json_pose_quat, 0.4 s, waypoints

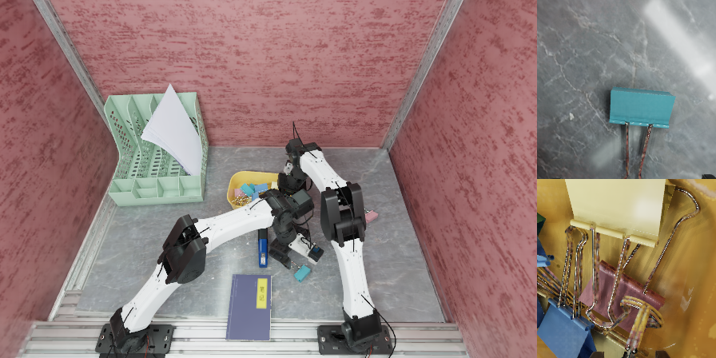R 445 -117 56, -4 34 -94, -4 -94 -34, 30. L 216 -147 71, -26 -31 -92, -78 62 1, 77. Camera -117 -64 886, 61 0 -79, 0 -100 0
{"right": {"position": [0.445, -0.117, 0.056], "rotation": [0.171, -0.985, 0.015, 0.022], "gripper": 0.030}, "left": {"position": [0.216, -0.147, 0.071], "rotation": [0.186, 0.425, -0.882, 0.086], "gripper": 0.077}}

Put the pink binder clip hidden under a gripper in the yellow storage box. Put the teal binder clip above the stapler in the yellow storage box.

{"right": {"position": [0.444, -0.150, 0.121], "rotation": [0.168, -0.985, -0.027, -0.019], "gripper": 0.077}, "left": {"position": [0.196, -0.155, 0.065], "rotation": [0.196, 0.396, -0.894, 0.074]}}
